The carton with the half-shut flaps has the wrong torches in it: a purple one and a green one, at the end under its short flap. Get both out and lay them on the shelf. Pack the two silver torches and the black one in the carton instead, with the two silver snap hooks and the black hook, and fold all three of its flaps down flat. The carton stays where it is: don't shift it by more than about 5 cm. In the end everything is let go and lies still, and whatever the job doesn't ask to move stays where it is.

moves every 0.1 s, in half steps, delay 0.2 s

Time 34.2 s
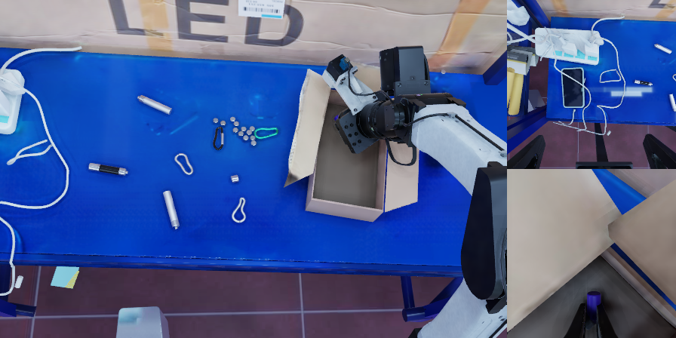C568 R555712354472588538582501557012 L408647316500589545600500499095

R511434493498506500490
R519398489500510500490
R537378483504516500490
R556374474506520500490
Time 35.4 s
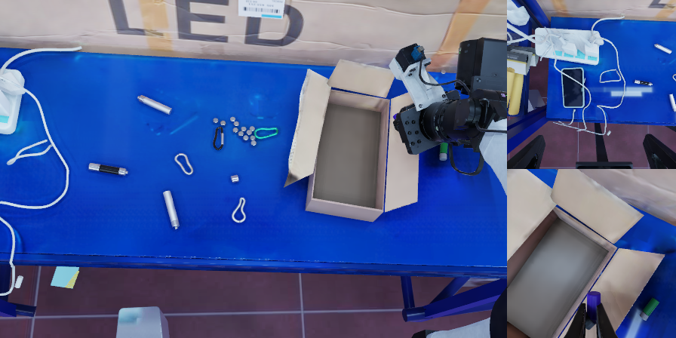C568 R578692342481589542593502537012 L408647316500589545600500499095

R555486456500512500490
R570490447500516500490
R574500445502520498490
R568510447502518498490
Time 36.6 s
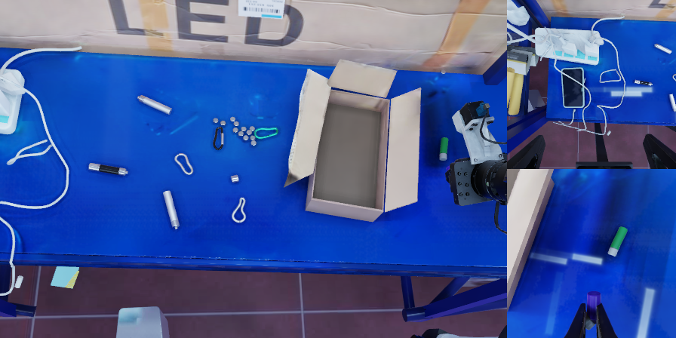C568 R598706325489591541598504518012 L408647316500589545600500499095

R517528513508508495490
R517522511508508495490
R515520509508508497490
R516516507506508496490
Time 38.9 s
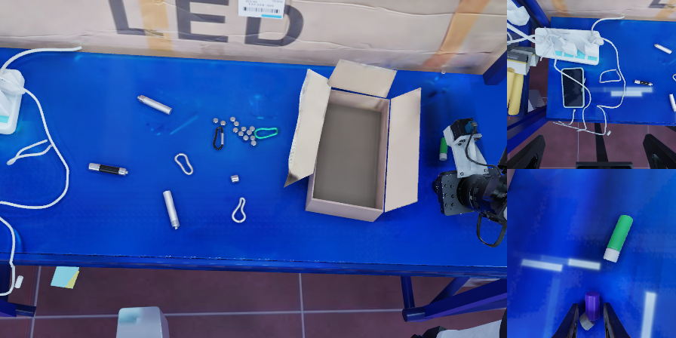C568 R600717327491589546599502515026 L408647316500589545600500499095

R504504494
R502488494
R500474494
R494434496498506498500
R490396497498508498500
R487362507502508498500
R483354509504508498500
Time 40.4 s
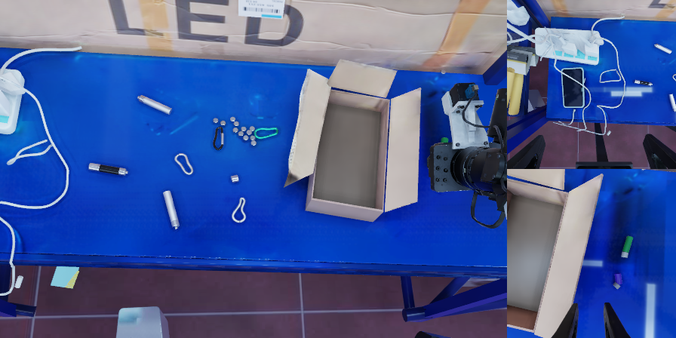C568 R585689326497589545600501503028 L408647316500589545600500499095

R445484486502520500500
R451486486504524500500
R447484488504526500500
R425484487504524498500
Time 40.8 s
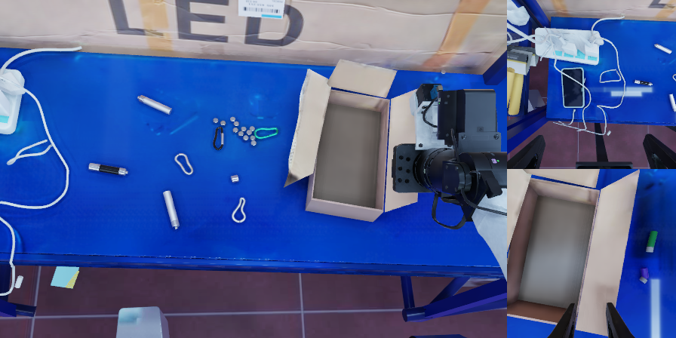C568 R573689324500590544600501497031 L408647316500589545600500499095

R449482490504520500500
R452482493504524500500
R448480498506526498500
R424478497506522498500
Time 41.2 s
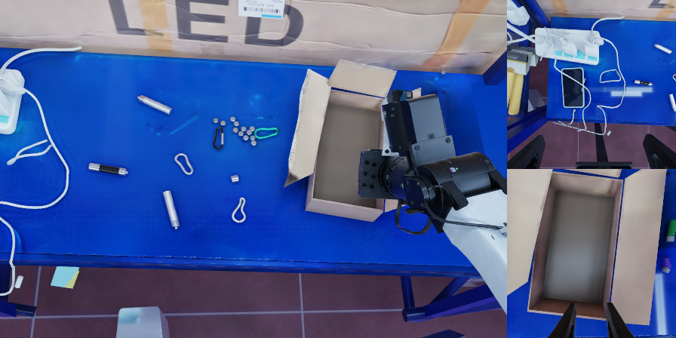C568 R563690321504590543599501490031 L408647316500589545600500499095

R446474502508518501500
R452472503508524501506
R444472502508524499506
R422474498508524499500
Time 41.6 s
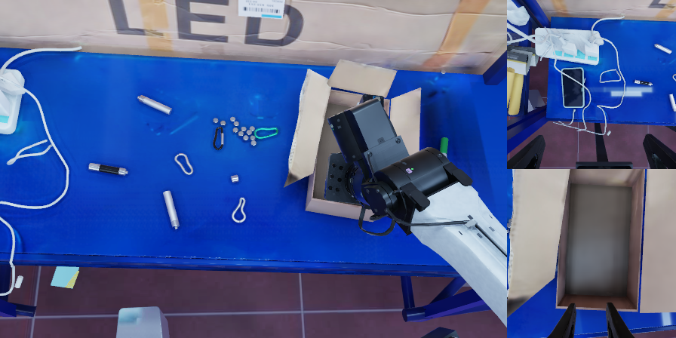C568 R552690319507591542599500484033 L408647316500589545600500499095

R444474500508518501500
R452476499508522501500
R446474498508524499500
R424474497508524499500
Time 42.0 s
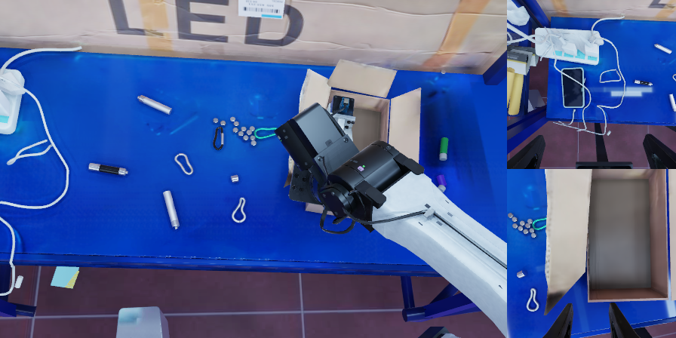C568 R540690318510590542597500477036 L408647316500589545600500499095

R442476496506518498500
R450478494506520498500
R446476494506520496500
R434478495506520496500
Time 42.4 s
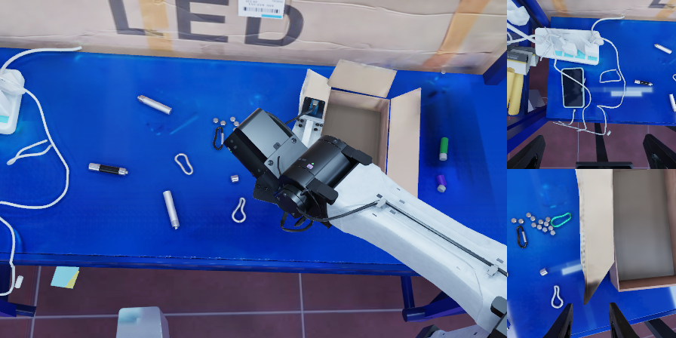C568 R528690317513590541595500470036 L408647316500589545600500499095

R428492491506518496505
R441504490506522496505
R465522491506520496500
R476534494506516496500
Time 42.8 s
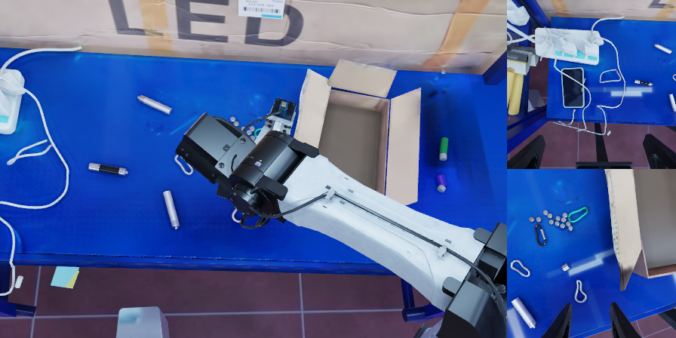C568 R515691317515590541593501463041 L408647316500589545600500499095

R490540499506512496500
R492544501506508496500
R494534502506504498500
R492526503508502499500
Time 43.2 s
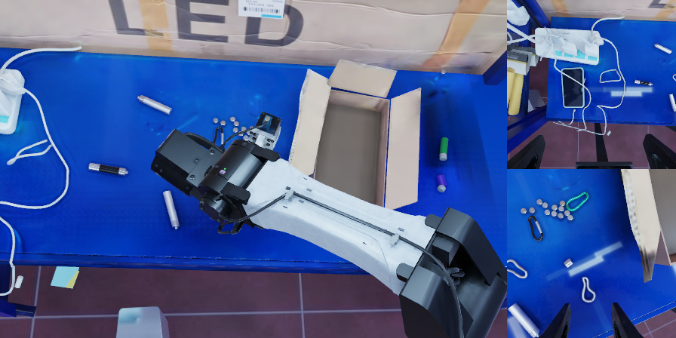C568 R513700315520590539590499457041 L408647316500589545600500499095

R490520503508502501500
R490520503508502499500
R492518501506502496500
R494514502506500496500
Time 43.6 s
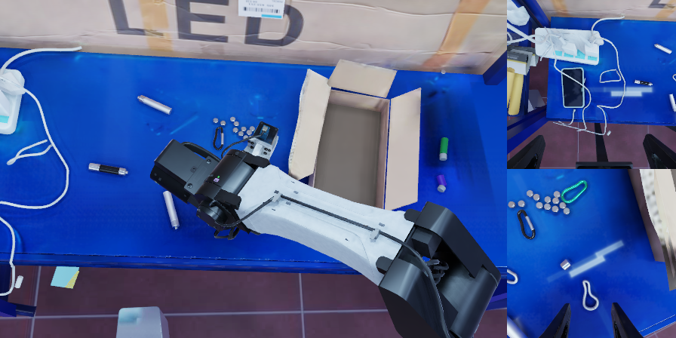C568 R512705315519590539589501455041 L408647316500589545600500499095

R496510502506500496500
R498508502506500496500
R496510502506500496500
R496508502504498494500
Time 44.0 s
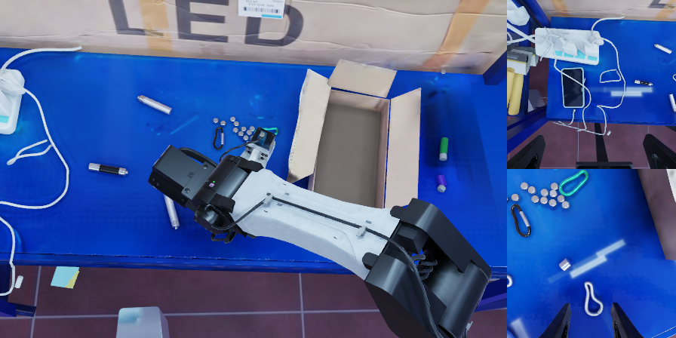C568 R511709315519590539589501454041 L408647316500589545600500499095

R498504500504498494500
R498498500504498494500
R500492500506498496500
R500492500504498494500
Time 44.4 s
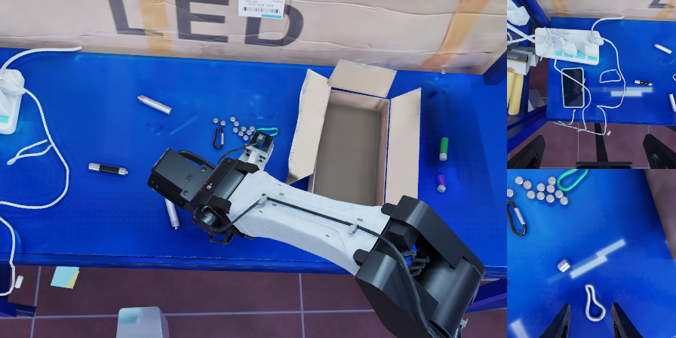C568 R511711315519590539588501453041 L408647316500589545600500499095

R500492500504498494500
R500490500504498494500
R500490500504498494500
R500490500504498494500
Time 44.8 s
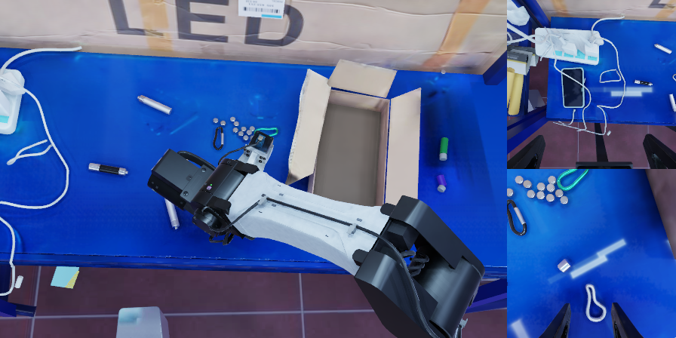C568 R511711315519590539588501453041 L408647316500589545600500499095

R500490500504498494500
R500490500504498496500
R502492502
R502492502
R502494502
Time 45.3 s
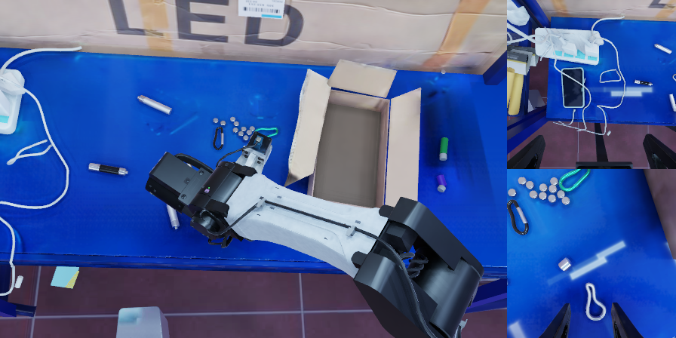C568 R511710315520589541589501454041 L408647316500589545600500499095

R500494502
R500494502
R500494500
R500494500
R500494500
R500494500
R500494502
R500494502
R500494502
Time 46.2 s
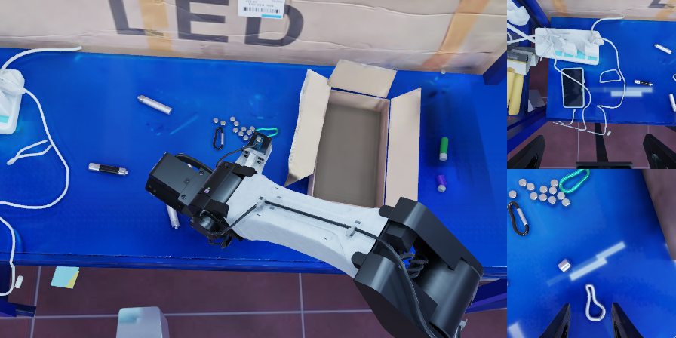C568 R511710315521589541589500454041 L408647316500589545600500499095

R498494502
R498494502
R498494502
R498500500500498500500
R498506500500494500500
R498508498500494500500
R498514498500492500500
R500520496500490500500
R500520496500490500500
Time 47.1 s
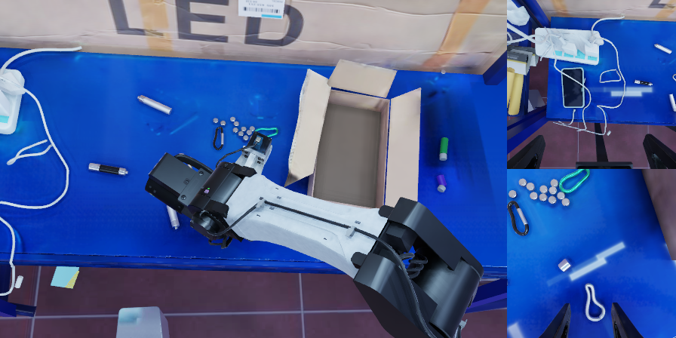C568 R511711315521589541589501455041 L408647316500589545600500499095

R500520498500492500500
R496518500502494502500
R496518500
R498522500
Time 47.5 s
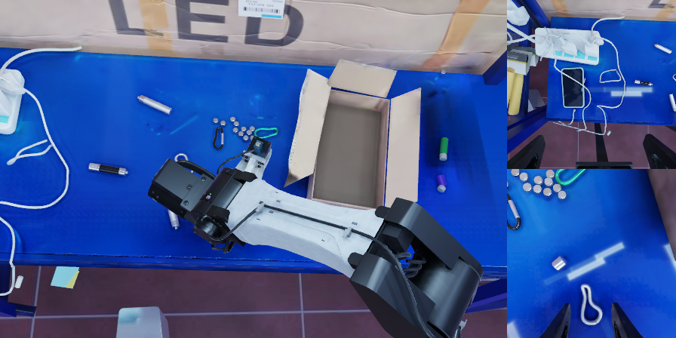C568 R511713315520589542590500457041 L408647316500589545600500499095

R500522500
R502524500
R502526498
R502528500
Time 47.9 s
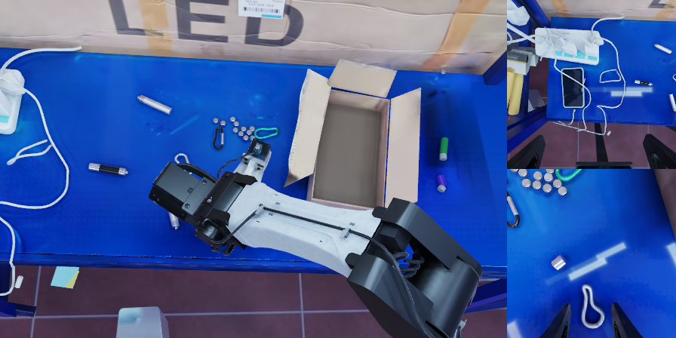C568 R511715314519589542590501457041 L408647316500589545600500499095

R502526498
R502526498
R502526498
R502528498
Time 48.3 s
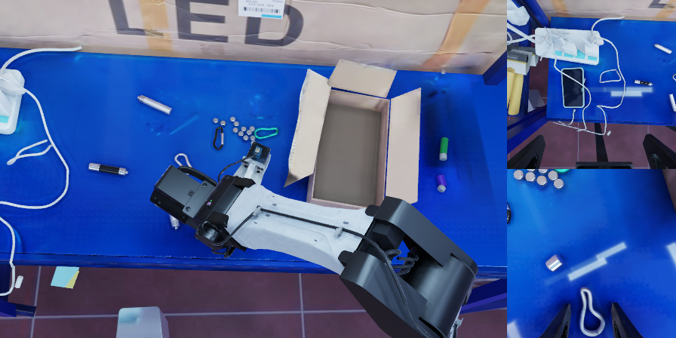C568 R511717314519588543590501457041 L408647316500589545600500499095

R504534496496496498500
R500500500500500500500
R500500500
hold
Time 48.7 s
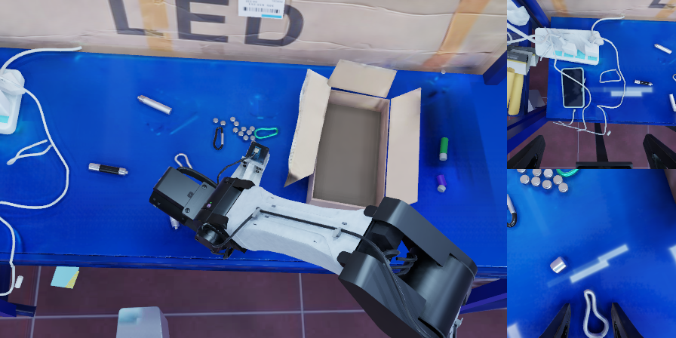C568 R511717315519587545590502457041 L408647316500589545600500499095

hold
R498502500500500500460
R498502500500500500460
R498502500500500500481
R498502500500500502488
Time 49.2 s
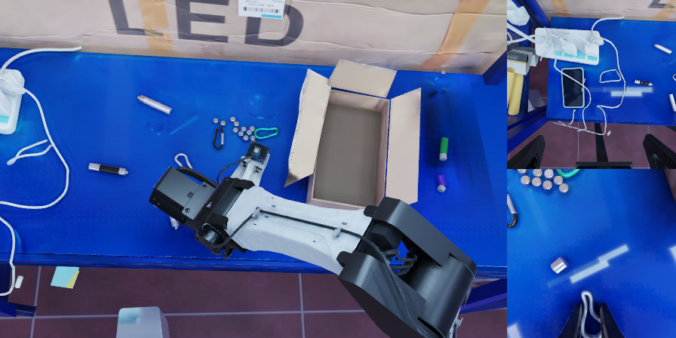C568 R511717315519587545590502457013 L408647316500589545600500499095

R498504500500500502488
R498504500498500502488
R498504500
R498504500
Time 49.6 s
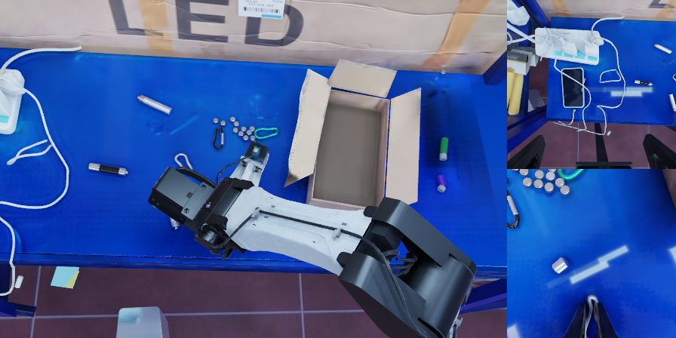C568 R511717315519587545590502457013 L408647316500589545600500499095

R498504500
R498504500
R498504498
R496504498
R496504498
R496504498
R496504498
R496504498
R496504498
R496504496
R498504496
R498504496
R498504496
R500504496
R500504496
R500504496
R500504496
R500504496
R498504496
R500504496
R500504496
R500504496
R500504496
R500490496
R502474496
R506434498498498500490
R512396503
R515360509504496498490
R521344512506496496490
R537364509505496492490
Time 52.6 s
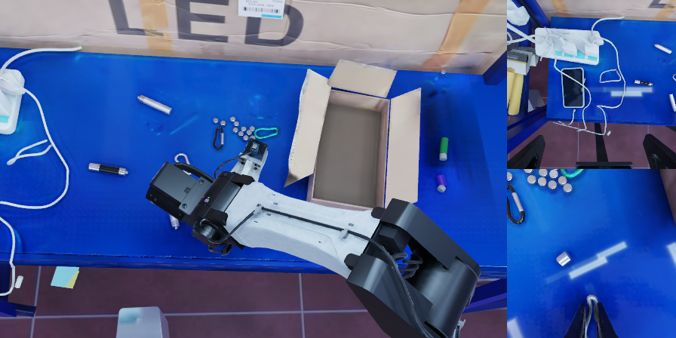C568 R509709315517589542591503458013 L408647316500589545600500499095

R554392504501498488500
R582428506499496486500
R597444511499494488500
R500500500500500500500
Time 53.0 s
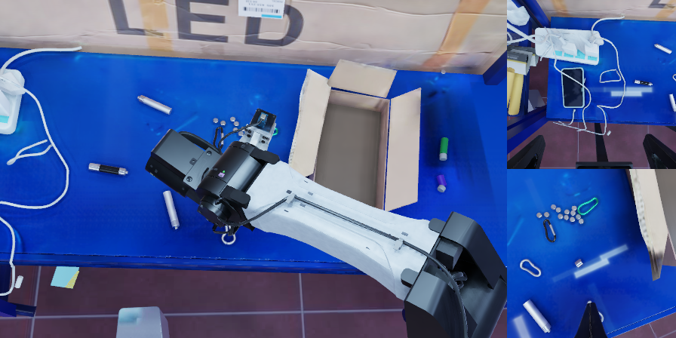C568 R513693317517589542591502459000 L408647316500589545600500499095

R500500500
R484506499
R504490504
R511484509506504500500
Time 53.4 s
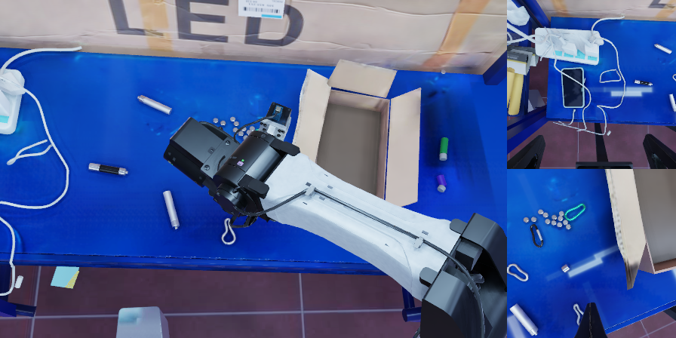C568 R515694316517590540592500460000 L408647316500589545600500499095

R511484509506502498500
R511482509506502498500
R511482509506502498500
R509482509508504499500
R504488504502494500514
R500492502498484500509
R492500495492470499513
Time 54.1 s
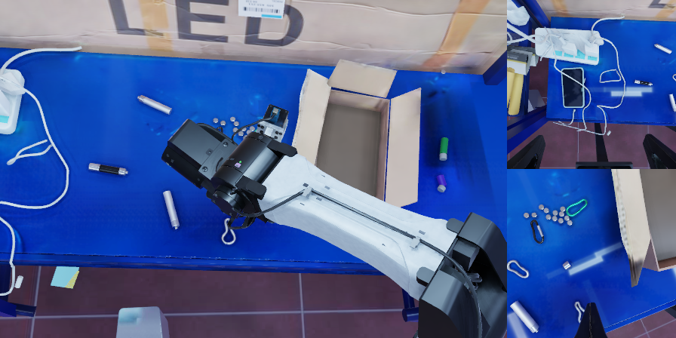C568 R515694316517591539592500460003 L408647316500589545600500499095

R491506489486460499505
R487510485484452501511
R483510485482448501508
R483512485482448503511
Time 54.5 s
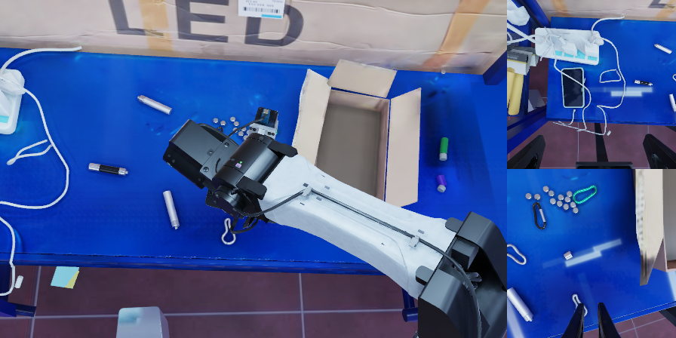C568 R513697314511594532597497476019 L408647316500589545600500499095

R481510487482446503508
R485514487482450503510
R487516489484452501506
R487524489486460501507
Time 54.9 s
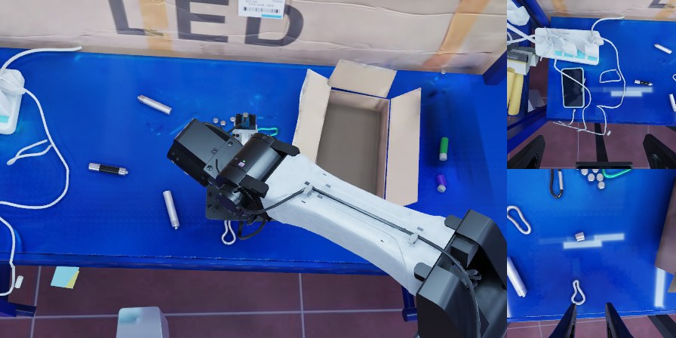C568 R510699311502597523600497500032 L408647316500589545600500499095

R489528491490468499505
R492526493494474500500
R494520496496480500500
R496512500500486500500
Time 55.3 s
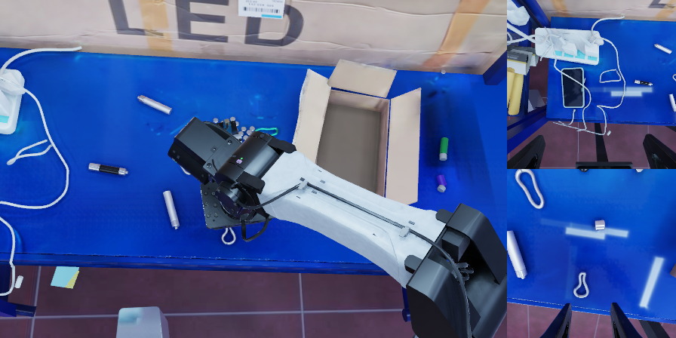C568 R508703308499599514598499517039 L408647316500589545600500499095

R496510502502490500500
R498512502502490498500
R498516500500490498500
R498518500500488498500
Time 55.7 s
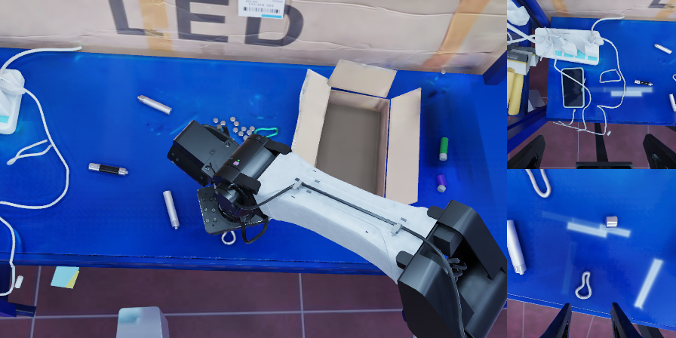C568 R507705308497599512597500523039 L408647316500589545600500499095

R500512502500492498500
R502506504502494498500
R502500504
R502498506
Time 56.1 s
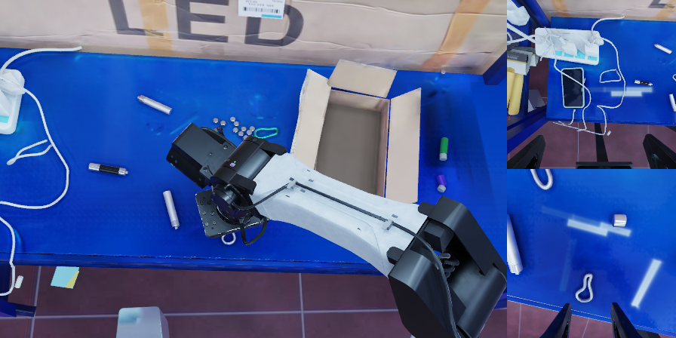C568 R507708307497599510597500526039 L408647316500589545600500499095

R502498506
R504498506
R504498506
R504498506
R502498504
R502498504
R504498504
R504498504
R504498504
R504498504
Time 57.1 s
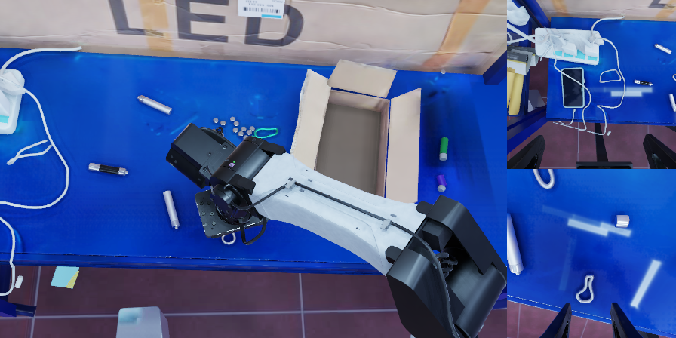C568 R507708307497599510596500527039 L408647316500589545600500499095

R506498504
R506498504
R504498504
R504496504
R504496506
R504496506
R504496506
R504496504
R504496504
R504496504
R504496504
R504502504
R502508502
R502510502
R500512502502498500500
R500514502
R500514502
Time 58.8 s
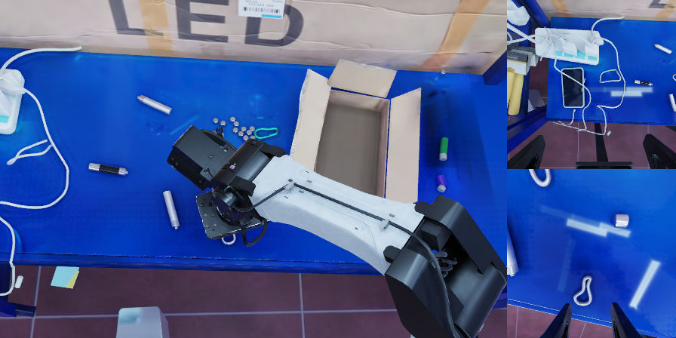C568 R507709307497599511596500527039 L408647316500589545600500499095

R500516502
R498518502
R500520500
R500522500
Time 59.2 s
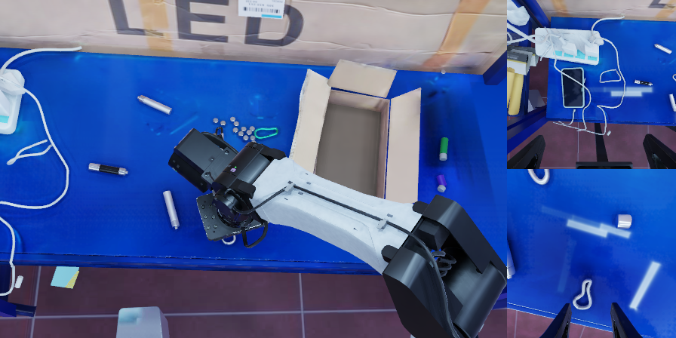C568 R507711308497599511596500528039 L408647316500589545600500499095

R500522500
R498520502
R500522502
R500522500
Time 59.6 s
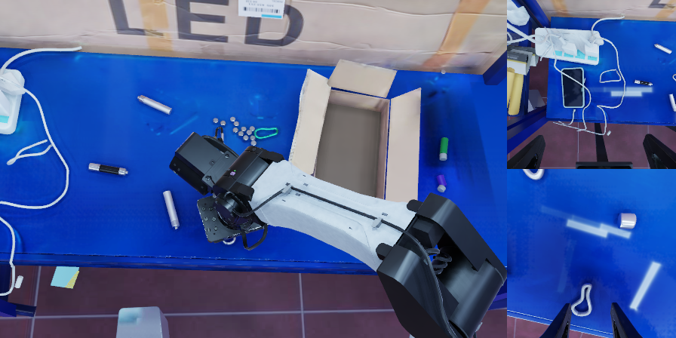C568 R507713307497599511596500528039 L408647316500589545600500499095

R500520500
R500520500
R500522502
R500520502
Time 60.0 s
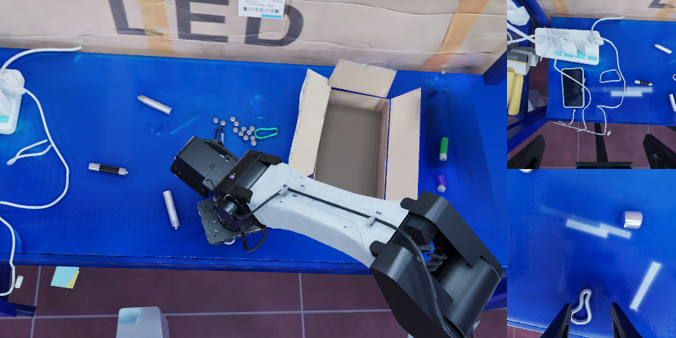C568 R507716307497599511596500528039 L408647316500589545600500499095

R500522500
R500522502
R500522500
R500500500
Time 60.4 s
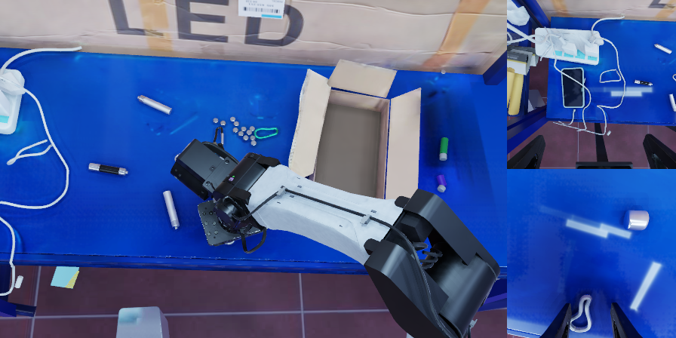C568 R507717307497599511596500528039 L408647316500589545600500499095

hold
R500498500
hold
R500500500500500500461
R500498500500500500461
R500500500500500500483
R500498500500500500489
R500500500500500500489
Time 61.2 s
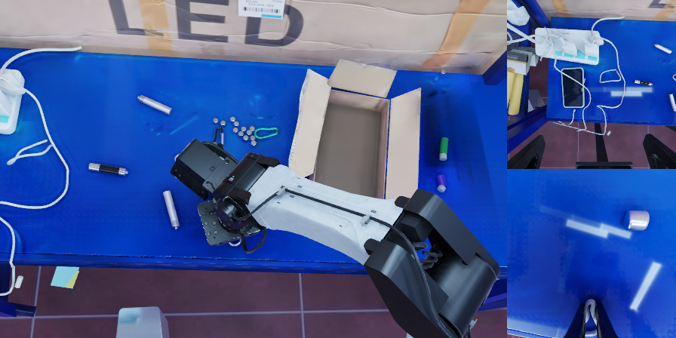C568 R507717307497599511596500528012 L408647316500589545600500499095

R500500500500500500489
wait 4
R502484500
R504468500500502500490
R508426503500506498490
R508386505500508500490
R509358509504510502490
R520352505502512500490
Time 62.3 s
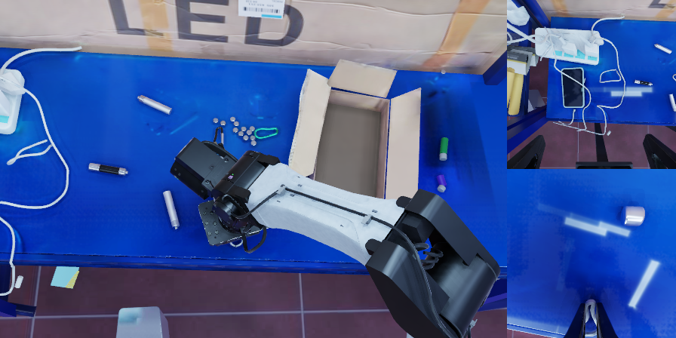C568 R507713307498600510596499528012 L408647316500589545600500499095

R546380503498516496490
R566406505497518492490
R590438508495522490490
R597452513497522490490
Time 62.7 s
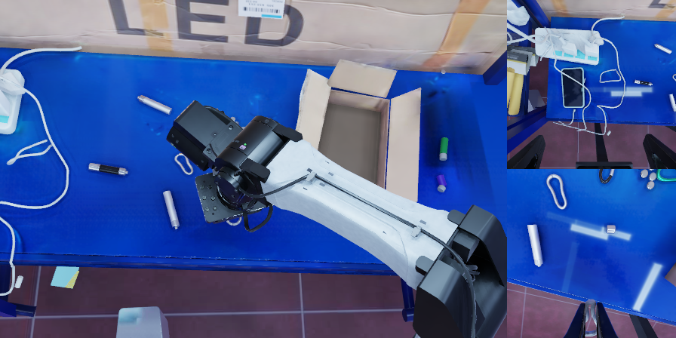C568 R509694310496599513597501524012 L408647316500589545600500499095

R587460516499520492490
R587470518500518494490
R589480516500514494490
R595486519500516494490
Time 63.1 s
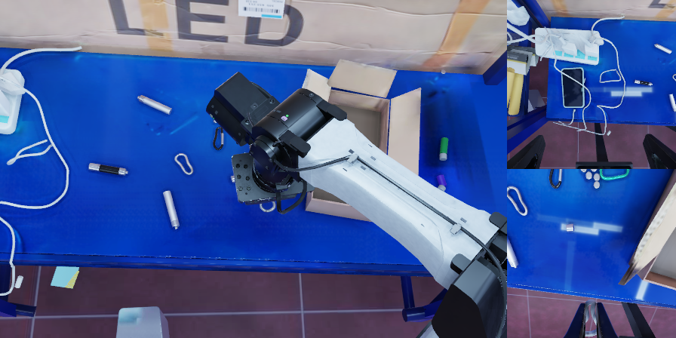C568 R522689314501599511599498512012 L408647316500589545600500499095

R571486511500510496490
R567488513500508496490
R573492513500510496490
R587496518500512496490
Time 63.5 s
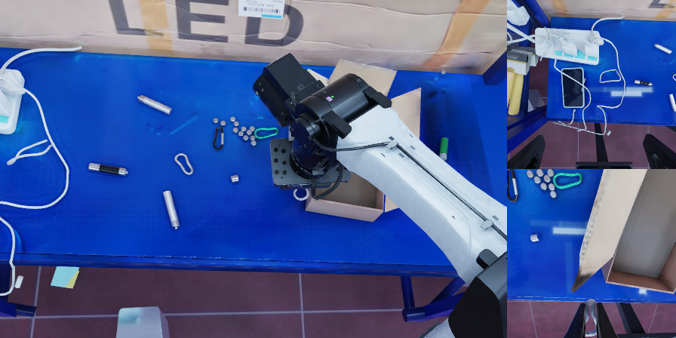C568 R534689317504599510600496504012 L408647316500589545600500499095

R569492513502510496490
R563492515502508496490
R567494519502510496490
R571496519502510496490
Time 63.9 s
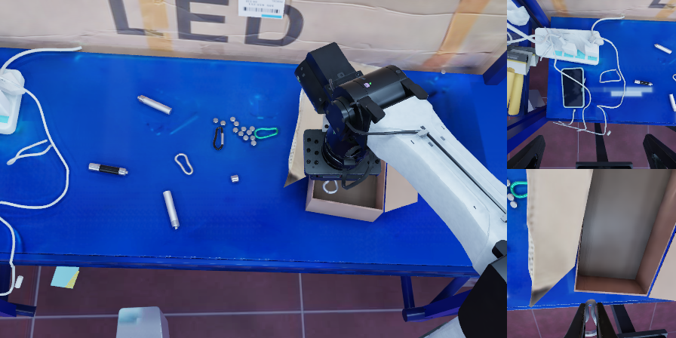C568 R546690320507599508600493496012 L408647316500589545600500499095

R575512519502514496490
R567524519504512496490
R551542516504510496490
R539552517506508496490
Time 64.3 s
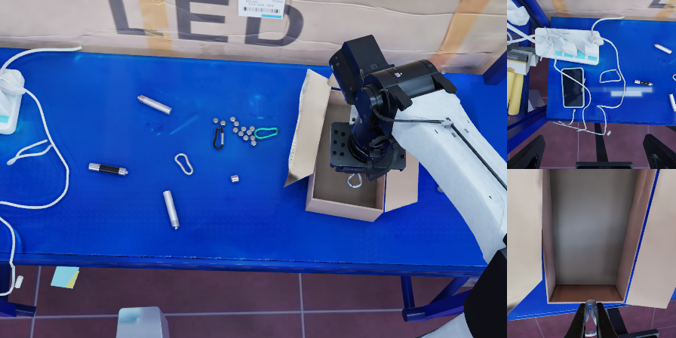C568 R557692322509599506599492488012 L408647316500589545600500499095

R523558518506506498490
R515556517506504498490
R509548519506504498490
R507540517504504498490
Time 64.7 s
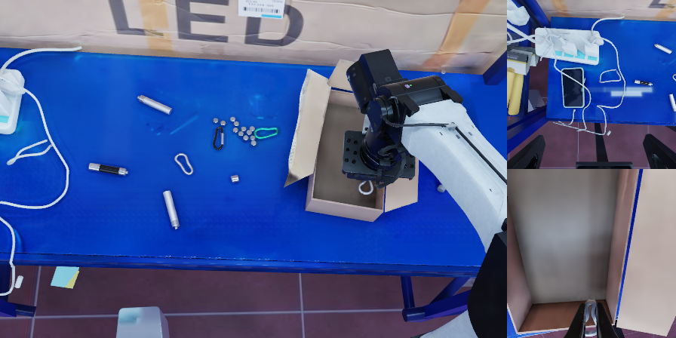C568 R562701323511599506598490484012 L408647316500589545600500499095

R507534515504504498490
R509530513504504498490
R509524509
R508520507
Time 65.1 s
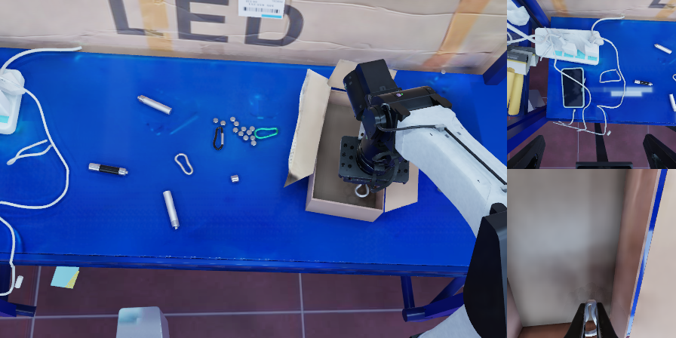C568 R562707324511599507598490484012 L408647316500589545600500499095

R508520507
R506516504
R506518502
R506518502
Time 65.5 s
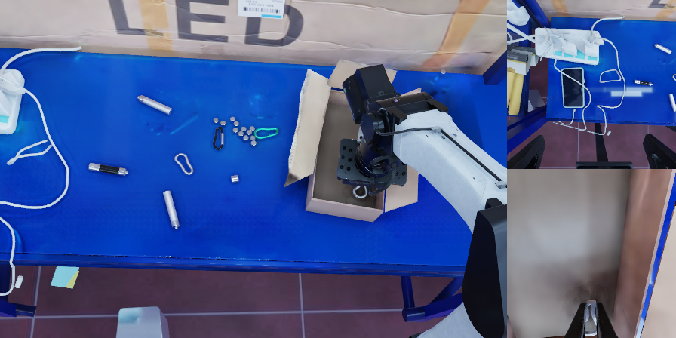C568 R563710324511599508598490483012 L408647316500589545600500499095

R506516502
R506512502500504498515
R506506502500504500515
R506504500500504500513
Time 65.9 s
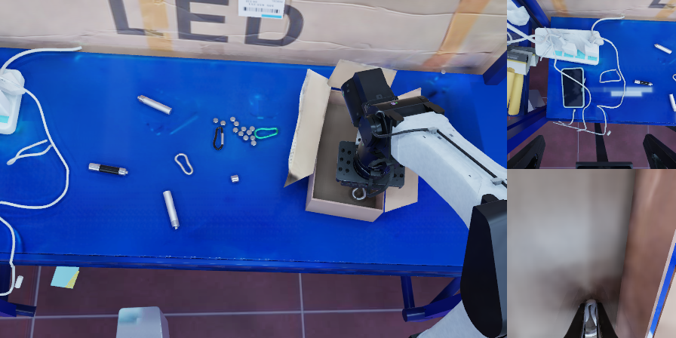C568 R562712325511599508598490483013 L408647316500589545600500499095

R508504499
R506504498
R506504498
R506504498
